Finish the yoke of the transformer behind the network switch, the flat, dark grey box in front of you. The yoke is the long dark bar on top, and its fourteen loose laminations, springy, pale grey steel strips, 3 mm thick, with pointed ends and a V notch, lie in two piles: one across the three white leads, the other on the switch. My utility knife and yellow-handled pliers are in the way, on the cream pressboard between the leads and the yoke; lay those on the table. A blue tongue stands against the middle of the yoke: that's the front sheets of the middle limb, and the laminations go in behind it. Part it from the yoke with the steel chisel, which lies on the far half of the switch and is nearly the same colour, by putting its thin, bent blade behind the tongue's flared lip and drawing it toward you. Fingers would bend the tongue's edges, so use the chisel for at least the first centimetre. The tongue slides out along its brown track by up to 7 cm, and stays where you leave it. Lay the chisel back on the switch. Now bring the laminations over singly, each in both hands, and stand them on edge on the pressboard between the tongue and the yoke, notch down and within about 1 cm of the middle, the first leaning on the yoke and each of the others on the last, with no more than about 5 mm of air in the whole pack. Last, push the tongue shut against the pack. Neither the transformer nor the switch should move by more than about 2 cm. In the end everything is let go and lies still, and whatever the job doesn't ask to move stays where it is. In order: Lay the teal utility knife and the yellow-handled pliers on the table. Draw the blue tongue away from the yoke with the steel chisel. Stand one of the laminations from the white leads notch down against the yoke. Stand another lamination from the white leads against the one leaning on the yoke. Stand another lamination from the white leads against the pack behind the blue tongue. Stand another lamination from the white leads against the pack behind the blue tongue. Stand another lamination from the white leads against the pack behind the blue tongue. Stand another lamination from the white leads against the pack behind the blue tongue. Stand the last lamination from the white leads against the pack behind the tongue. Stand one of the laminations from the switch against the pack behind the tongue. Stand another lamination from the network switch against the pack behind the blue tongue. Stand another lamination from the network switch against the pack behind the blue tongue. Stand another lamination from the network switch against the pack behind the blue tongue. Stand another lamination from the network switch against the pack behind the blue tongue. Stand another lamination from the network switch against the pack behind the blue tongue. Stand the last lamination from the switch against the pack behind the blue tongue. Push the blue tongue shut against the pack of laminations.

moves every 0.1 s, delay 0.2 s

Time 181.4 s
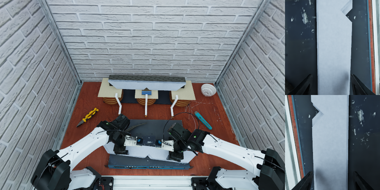C551 R536706316465594504510500599067 L484704322536593500488504401066

R499499504503501500500 L496508500501498502500
R498499505503501500500 L495507502501498503500
R498499505503501500500 L495506502501498502500
R498499505503501500500 L496506502501498502500
R499499505 L496506502501498502500
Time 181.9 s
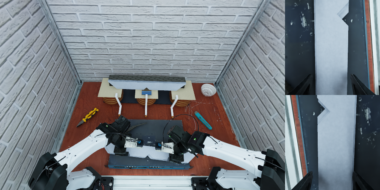C551 R536706315466594504510499599067 L484705321536593500488505401066

R499499503 L496505502
R499499502 L497503502
L499502501
hold
hold
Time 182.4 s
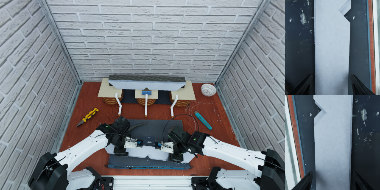C551 R536706316466594507511497599067 L483706322535594501490505401066

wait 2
R500502500499500499500 L499503500499501501500
R500505500 L499505500498501502500
R501507499498500497500 L499508499497501503500
R501510499497500496500 L499511498496501504500
R502510499497500496500 L499508499497501503500
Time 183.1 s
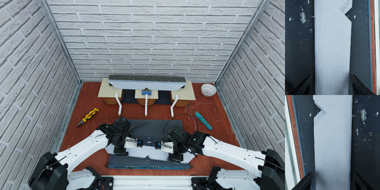C551 R536706316466594507511497599067 L483707322534594501490504401066

R502507499498500497500 L499505500
R501503500 L499503500
R501503500 L500502500
R501503500 L500502499
R501503500 L500502499
R501502500
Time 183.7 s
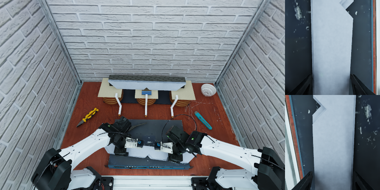C551 R536708316468595505511498599067 L483709322532595498490502401066

hold
hold
hold
hold
R500500500500500500475
R500500500500500500475 L500499500
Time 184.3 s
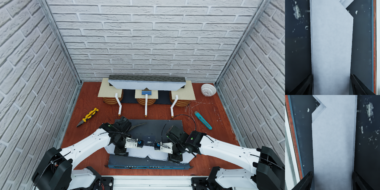C551 R536709316469595505511499599067 L483709322531595498490501401066

R500500500500500500484
R500500500500500500484
R500500500500500500484
hold
L500499500500500500476
L500499501500500500476
L500499501500500500484
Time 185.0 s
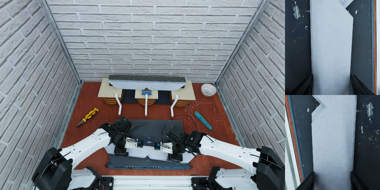C551 R536709316469595505511499599059 L483709322531595498490502401059

L501499501500500500484
L501499500500500500484
R500489496 L500489497
R499479493 L500478494
R498472486 L499472487
R498469480 L498469480
R499478484 L498478482
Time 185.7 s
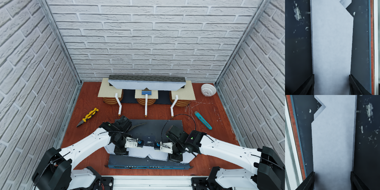C551 R536704314470595504512499599059 L483704320530595498489501401059

R500486491 L499487489
R500494497 L500494496
R500496498 L501496498
R500496499 L501496499
R500496499 L501496499
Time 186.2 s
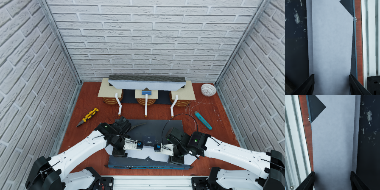C551 R535701311470595504512499599059 L482700317530595498489501401059

R499496499 L501496499
R499496499 L501497499
R500497500 L501497499
L502498500
hold
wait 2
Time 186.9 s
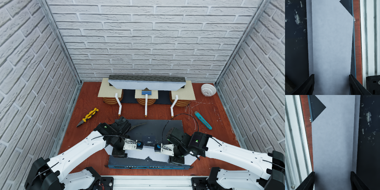C551 R536700310469595505511499599059 L482700316531595498489502401059

hold
R498493514505499500490 L498493512506499499490
R497486527511498499490 L496486523512497499490
R495482535515497499490 L494482529515497499490
R493481542518496498490 L493479536519497499490
R493482545519496498490 L492480539520497499490
R492483544519497498490 L492481539520497500490
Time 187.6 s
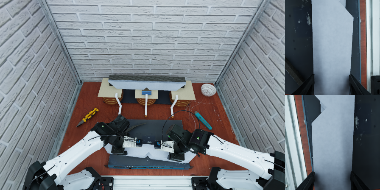C551 R535694317470594514509488599059 L481695322533594509492512401059

R493482546521497498490 L493480542521498500490
R493482548522497498490 L493479544523498501490
R494484545520497498490 L494482541521498501490
R494483547522497498490 L494481544523498501490
R495483550524498498490 L494480547525498501490
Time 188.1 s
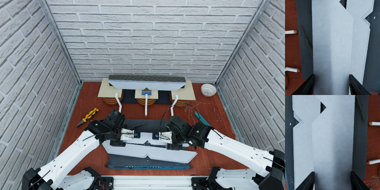C551 R533687333470589534504465594059 L479687335534589532496535406059

R495485542521498499490 L495483541522499501490
R496484545523499498490 L496483544524499501490
R497484548525499498490 L497483548526499501490
R497489540520499498490 L497488540521499502490
R497490542522499498490 L497489543523499502490
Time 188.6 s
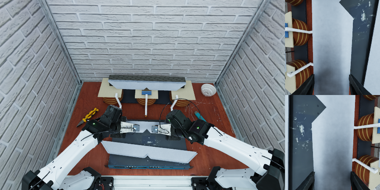C551 R532681347470578554503444583059 L479681349535578553498557418059

R498491545524500498490 L498489546525499502490
R498494538520500499490 L498493539521499502490
R498491541522500498490 L499490543523499502490
R499487545524500498490 L498486547525499502490
R498490538520500499490 L498489540521499502490
